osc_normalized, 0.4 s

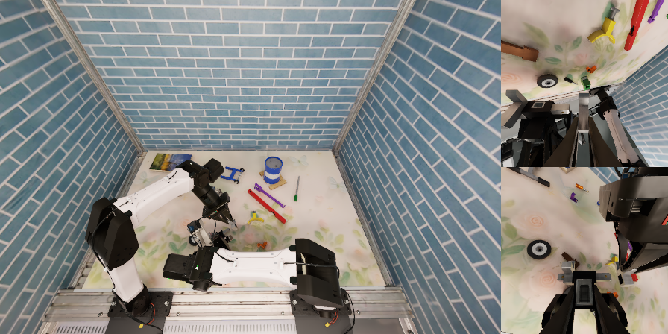R 172 53 135, 72 1 -69, 40 -83 40, 25. L 235 10 154, -36 -55 -75, 39 -82 42, 14. Camera -53 -58 801, 64 -1 -77, -1 -100 1

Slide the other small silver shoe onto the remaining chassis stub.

[0.000, 0.000, 0.000, 0.000, 0.000, 0.000, 1.00, -0.009, 0.012, -0.003, -0.044, 0.098, -0.067, 1.00]
